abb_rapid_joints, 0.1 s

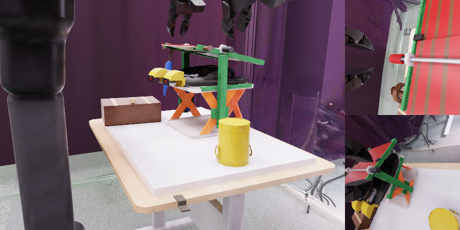R joints -80 -63 65 -110 154 -27 -57, 525 -166 358, 31 59 -75, -90 -6 -43, 37. L joints -129 21 -132 -95 15 64 -88, 521 257 358, 4 51 -86, -99 -8 -9, 39. Camera 0 -954 336, 37 90 -24, 92 -38 0
T_ROB_R: MoveAbsJ [-79.9,-62.6,65.5,-110.1,153.6,-27.1,-57.4], vmax, fine, tool0;
T_ROB_R: g_MoveTo 36.8;
T_ROB_L: MoveAbsJ [-129.2,20.9,-131.6,-94.8,14.6,64.3,-88.4], vmax, fine, tool0;
T_ROB_L: g_MoveTo 38.9;

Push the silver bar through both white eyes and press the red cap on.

T_ROB_R: MoveAbsJ [-80.0,-63.1,65.4,-109.9,153.6,-27.1,-57.7], vmax, fine, tool0;
T_ROB_R: g_MoveTo 37.7;
T_ROB_L: MoveAbsJ [-132.1,21.1,-134.0,-95.9,18.3,63.2,-85.9], vmax, fine, tool0;
T_ROB_L: g_MoveTo 39.6;
